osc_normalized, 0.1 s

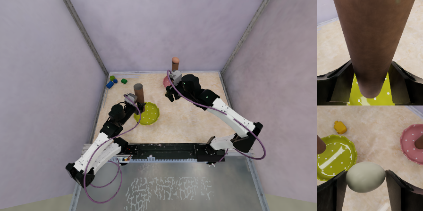R 280 -21 342, 63 64 -44, 71 -70 0, 58. L 245 161 286, 85 -52 -11, -52 -85 -1, 49. Camera -167 25 965, 49 3 -87, 1 -100 -3

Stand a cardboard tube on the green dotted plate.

[0.000, 0.000, 0.000, 0.000, 0.000, 0.000, -0.20, -0.006, -0.009, -0.093, 0.003, 0.001, -0.003, 0.02]
